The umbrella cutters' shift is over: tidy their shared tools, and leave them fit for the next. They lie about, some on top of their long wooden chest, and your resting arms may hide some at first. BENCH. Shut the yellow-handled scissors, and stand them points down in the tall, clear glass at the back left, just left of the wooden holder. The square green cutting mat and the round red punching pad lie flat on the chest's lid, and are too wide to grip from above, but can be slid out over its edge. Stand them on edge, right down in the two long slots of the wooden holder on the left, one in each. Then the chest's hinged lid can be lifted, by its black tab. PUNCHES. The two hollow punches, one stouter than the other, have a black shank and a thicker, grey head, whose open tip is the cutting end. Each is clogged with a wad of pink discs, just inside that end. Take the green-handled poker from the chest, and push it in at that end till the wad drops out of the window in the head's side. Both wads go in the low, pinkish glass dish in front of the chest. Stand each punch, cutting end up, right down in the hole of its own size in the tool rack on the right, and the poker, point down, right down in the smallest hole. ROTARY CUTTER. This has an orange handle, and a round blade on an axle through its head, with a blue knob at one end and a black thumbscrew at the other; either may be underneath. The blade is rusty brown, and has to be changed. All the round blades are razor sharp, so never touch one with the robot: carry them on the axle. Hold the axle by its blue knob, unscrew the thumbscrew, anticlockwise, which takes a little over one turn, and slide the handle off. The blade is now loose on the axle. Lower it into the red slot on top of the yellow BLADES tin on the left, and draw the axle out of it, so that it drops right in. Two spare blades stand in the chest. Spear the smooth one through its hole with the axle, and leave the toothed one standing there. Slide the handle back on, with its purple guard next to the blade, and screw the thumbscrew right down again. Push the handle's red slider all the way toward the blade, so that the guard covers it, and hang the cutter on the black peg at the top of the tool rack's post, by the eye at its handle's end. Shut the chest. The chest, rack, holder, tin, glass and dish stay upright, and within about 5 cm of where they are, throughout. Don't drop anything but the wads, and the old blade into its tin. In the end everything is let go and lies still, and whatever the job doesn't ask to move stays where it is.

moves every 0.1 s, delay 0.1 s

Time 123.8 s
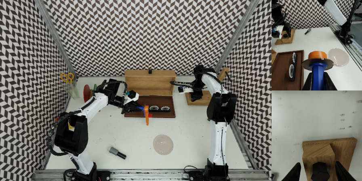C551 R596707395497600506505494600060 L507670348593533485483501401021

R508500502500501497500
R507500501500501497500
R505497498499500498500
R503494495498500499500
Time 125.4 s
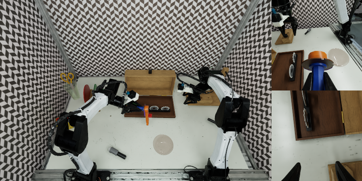C551 R572690376446584508514500599060 L507670348593533485483501401021

R440448473510503542500
R439446473511502542500
R443447474511501539500
R447450474510500537500
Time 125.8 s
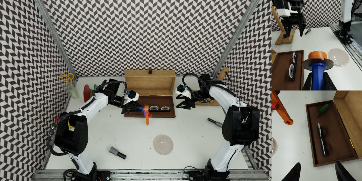C551 R558683366423563512518503598060 L507670348593533485483501401021

R455454476509499532500
R461457477509499529500
R468459481509499525500
R472462483509498522500
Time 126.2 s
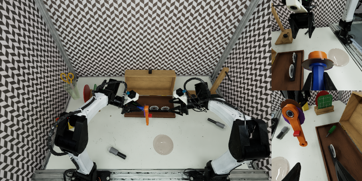C551 R544676355409537515520508598060 L507670348593533485483501401021

R476464486510498519500
R479467486509498517500
R483469487509498515500
R485468488510498514500
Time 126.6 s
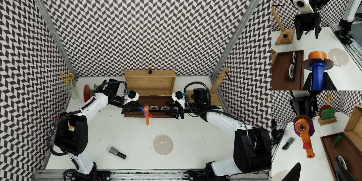C551 R538673351405526516519511597060 L507670348593533485483501401021

R486470488510498512500
R487473487510498511500
R487476487509499510500
R488479489509499509500
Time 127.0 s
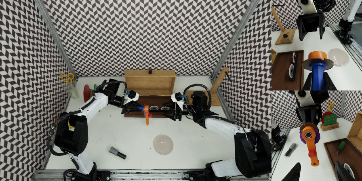C551 R534670348403516516518513598060 L507670348593533485483501401021

R488481492509500507500
R488482496509501505500
R487485498508501504500
R485488500507501503500
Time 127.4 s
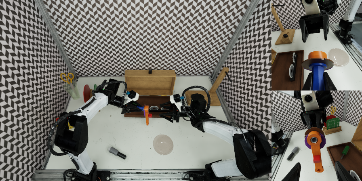C551 R530668346402511515516512598060 L507670348593533485483501401021

R486491500507501503500
R486493501506501502500
R490492501506501502500
R492490501507501502500
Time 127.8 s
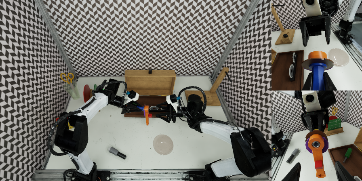C551 R526670345402512514515513598060 L507670348593533485483501401021

R495489501507501502500
R497487501508501503500
R498487501508501503500
R498487501507500503500
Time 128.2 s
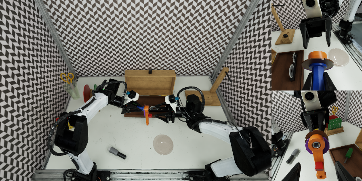C551 R525670345402512514516513598060 L507670348593533485483501401021

R498488501507500502500
R498489500507500502500
R498489500507500502500
R499490500506500502500
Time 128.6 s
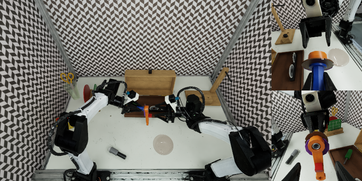C551 R525669346402510515516511598060 L507670348593533485483501401021

R500492500504501501500
R500495500
R501497499
R501497499
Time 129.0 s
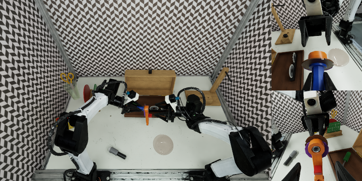C551 R524667346402509515516508598060 L507670348593533485483501401021

R501498499
hold
hold
hold
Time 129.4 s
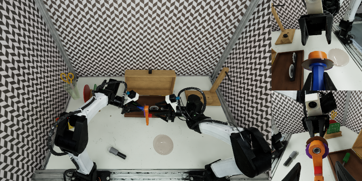C551 R524666346402508516516507598060 L507670348593533485483501401021

hold
hold
hold
hold
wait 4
